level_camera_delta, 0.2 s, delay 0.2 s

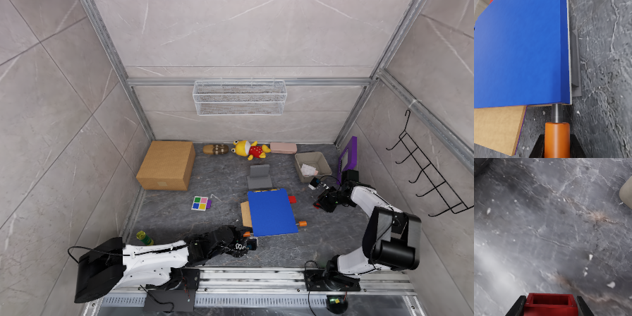R 376 821 427, -34 88 33, 67 -1 74, 40. L 25 798 270, 66 58 48, 8 58 -81, 18. Camera 892, 0 76 65, 100 0 0

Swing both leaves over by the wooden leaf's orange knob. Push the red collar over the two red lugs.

R446458494499433499460 L499499502501499500482
